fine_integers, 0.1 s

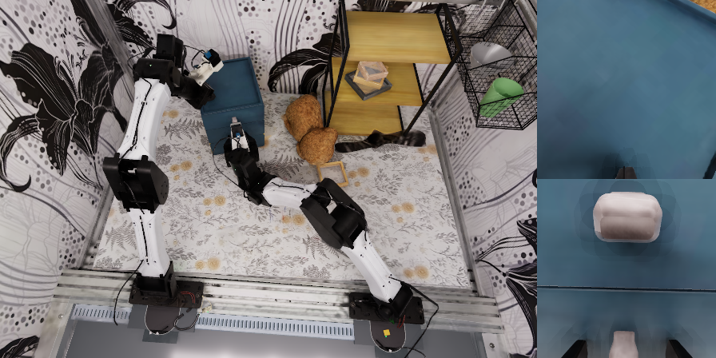R 471 149 108, 94 28 -19, 28 -96 2, 48. L 520 223 238, 45 -42 -79, -67 -75 1, 0. Camera -87 18 922, 45 3 -89, 6 -100 0
47066,14874,10814,-22730,-3453,-18819,4761,52049,22314,23830,25836,-9797,8822,0

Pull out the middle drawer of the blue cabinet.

46989,14947,10890,-22712,-3368,-18796,4852,50596,22776,21275,26038,-9679,8160,0
